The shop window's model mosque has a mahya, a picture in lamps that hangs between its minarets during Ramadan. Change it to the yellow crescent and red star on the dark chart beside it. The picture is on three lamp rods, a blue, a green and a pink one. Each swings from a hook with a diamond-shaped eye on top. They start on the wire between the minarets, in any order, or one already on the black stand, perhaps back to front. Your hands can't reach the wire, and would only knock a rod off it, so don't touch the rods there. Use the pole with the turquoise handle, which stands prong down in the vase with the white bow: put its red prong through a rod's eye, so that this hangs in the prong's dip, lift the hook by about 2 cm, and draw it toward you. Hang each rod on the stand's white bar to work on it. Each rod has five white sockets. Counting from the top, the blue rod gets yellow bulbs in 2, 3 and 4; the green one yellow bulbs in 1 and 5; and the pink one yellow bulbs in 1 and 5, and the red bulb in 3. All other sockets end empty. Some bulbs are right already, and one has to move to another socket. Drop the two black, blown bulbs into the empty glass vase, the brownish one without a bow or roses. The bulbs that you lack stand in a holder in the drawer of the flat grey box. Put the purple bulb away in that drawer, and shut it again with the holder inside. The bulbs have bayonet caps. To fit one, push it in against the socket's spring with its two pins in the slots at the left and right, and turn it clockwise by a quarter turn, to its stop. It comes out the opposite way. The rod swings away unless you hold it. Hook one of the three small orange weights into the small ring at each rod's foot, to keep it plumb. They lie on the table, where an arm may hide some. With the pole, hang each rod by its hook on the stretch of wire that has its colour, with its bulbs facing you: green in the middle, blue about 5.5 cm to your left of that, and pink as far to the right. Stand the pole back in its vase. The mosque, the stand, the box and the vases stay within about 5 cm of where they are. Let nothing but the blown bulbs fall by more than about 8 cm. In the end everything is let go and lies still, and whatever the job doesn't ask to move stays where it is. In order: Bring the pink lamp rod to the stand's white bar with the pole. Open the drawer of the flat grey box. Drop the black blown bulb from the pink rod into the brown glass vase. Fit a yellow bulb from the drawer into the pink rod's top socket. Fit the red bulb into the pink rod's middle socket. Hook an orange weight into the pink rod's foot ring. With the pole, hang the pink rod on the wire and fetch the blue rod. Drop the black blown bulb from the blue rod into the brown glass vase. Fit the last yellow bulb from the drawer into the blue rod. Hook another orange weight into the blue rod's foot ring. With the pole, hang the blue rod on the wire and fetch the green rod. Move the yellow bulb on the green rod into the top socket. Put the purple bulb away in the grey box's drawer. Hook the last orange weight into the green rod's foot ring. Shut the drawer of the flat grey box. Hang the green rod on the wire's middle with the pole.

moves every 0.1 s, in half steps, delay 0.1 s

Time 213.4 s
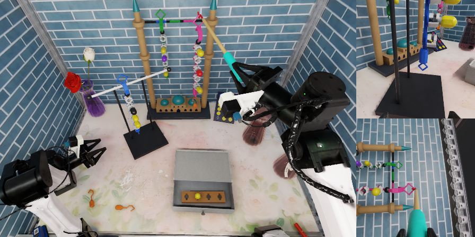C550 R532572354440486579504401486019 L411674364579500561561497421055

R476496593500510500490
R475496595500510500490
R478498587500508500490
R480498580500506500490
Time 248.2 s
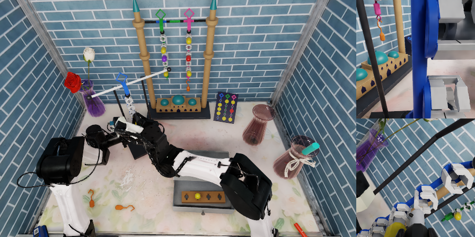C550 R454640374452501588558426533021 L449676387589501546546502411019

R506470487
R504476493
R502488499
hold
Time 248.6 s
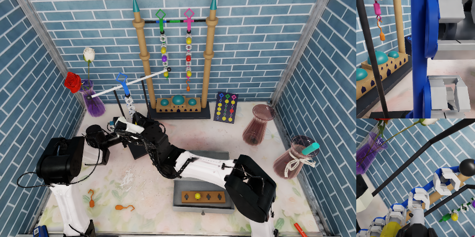C550 R455636372451499587559426532021 L449676387589501546546502411019

R499504502
R499504502
R499504502
hold
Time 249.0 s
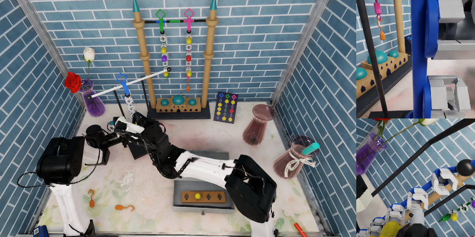C550 R455636372451499587559426532021 L449676387589502546546501411019

hold
hold
R499504502
R499506502
R499506502
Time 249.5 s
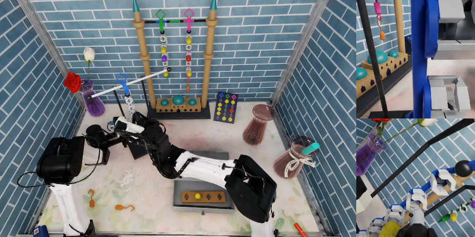C550 R455636372451499587559426532021 L449676387589502546546501411019

R499506502
R519520487490502497490
R538534472482504497490
R564536474473508498490
R582512483472512504490
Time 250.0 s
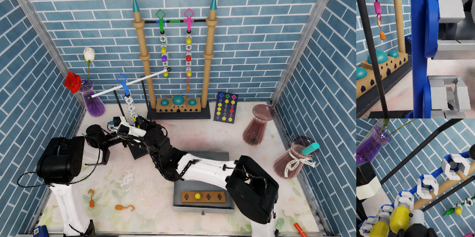C550 R458642370452505587557426536021 L449676387589502546546501411019

R580492493475514507490
R586496505473516506490
R594510514469518505490
R602524516466518502490
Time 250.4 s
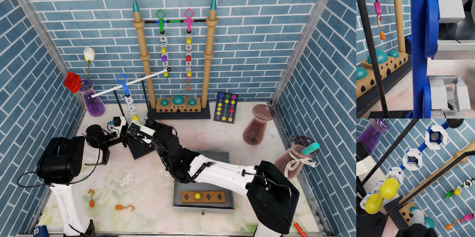C550 R469641368456513589561432540021 L449676387589502546546501411019

R574522510475512501490
R569518506474510503490
R572518505472510502490
R586520505468512503490
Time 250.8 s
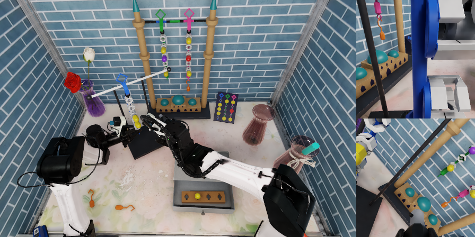C550 R482643371464522590565437542021 L449676387589502546546501411019

R570512503474510503490
R569514500474510503490
R571520501472510502490
R585520503468512503490
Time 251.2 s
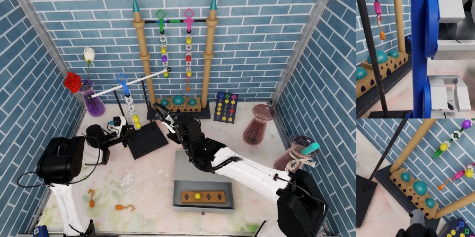C550 R493643373470531590569442543021 L449676387589502546546501411019

R598512507467514505490
R597504504467514507490
R589498502469514507490
R585494503470512510490
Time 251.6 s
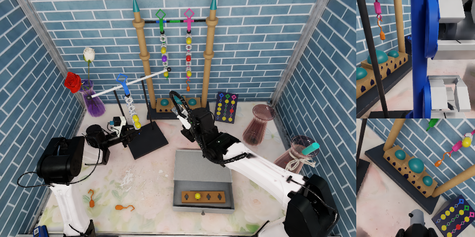C550 R509647376478544587574449545021 L449676387589502546546501411019

R587494501470514510490
R588496500468514509490
R557494492475508507490
R555496492475506507490
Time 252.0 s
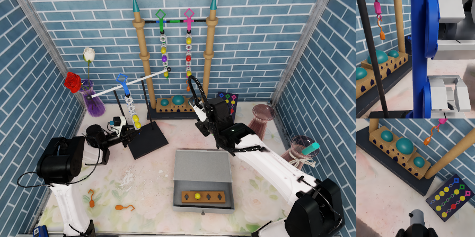C550 R523647379485554583579457543021 L449676387589502546546501411019

R562502494473508506490
R578502499471512506490
R563504500475510505490
R557516499472510504490
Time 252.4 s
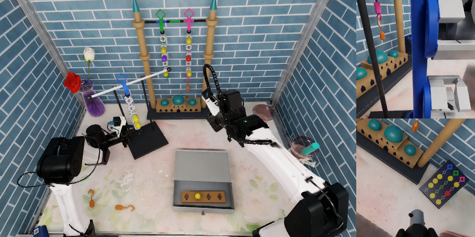C550 R535644380489560579583462540021 L449676387589502546546501411019

R559528497465510504490
R575530502463512505490
R561524498469510505490
R558522495469510505490
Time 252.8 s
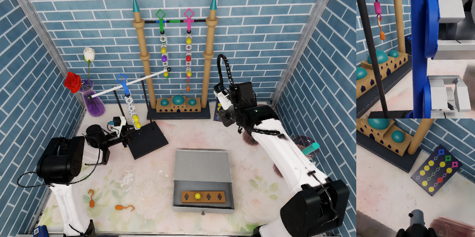C550 R546645382494568573587468537021 L449676387589502546546501411019

R560522495467508507490
R573520501465510506490
R560522495471508506490
R553522497474506504490
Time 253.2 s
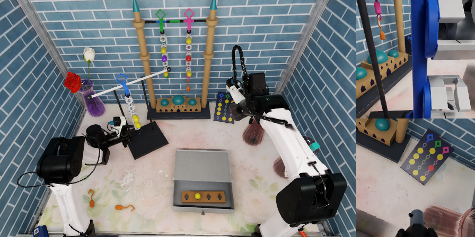C550 R558644385498574567591473533021 L449676387589502546546501411019

R551516503475506505490
R563506519479506506490
R555512511482506505490
R556520507484504504490
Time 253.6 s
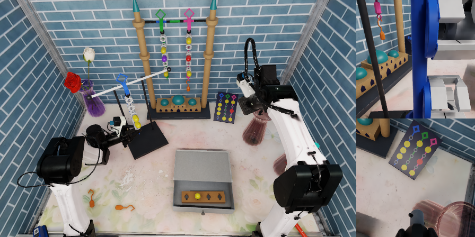C550 R568643389501577563593476528021 L449676387589502546546501411019

R554524508486500504490
R552518516490500505490
R556532509490500505490
R551540499491498503490
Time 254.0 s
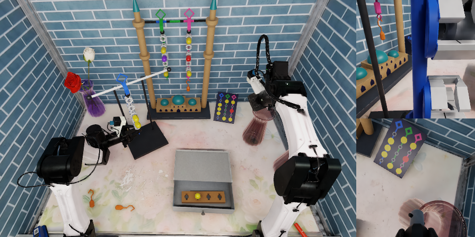C550 R578644393503578562594477525021 L449676387589502546546501411019

R537542495491494503490
R530546492488496505490
R521542492490496505490
R517540493489498507490
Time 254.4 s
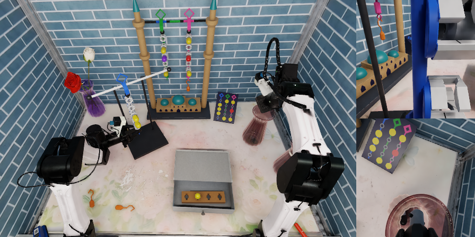C550 R585647392504579561594477524021 L449676387589502546546501411020

R515542492488498507490
R513536491490498505490
R511536493490498505490
R509538490488498507490
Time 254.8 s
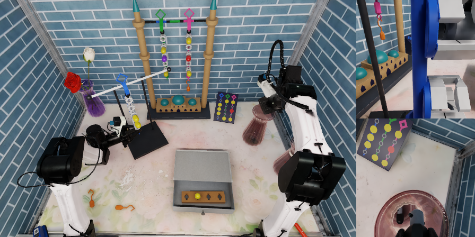C550 R588650392504580560594477524021 L449676387589502546546501411020

R509534490489498507490
R509534492489498507490
R504534493489498507490
R500530494489498507490
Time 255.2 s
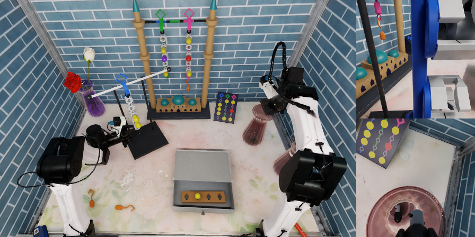C550 R591651391505580560595477523021 L449676387589502546546501411020

R496530493489498507490
R496530493489498507490
R496530493489498507490
R496530493489498507490
R496526493490498505490
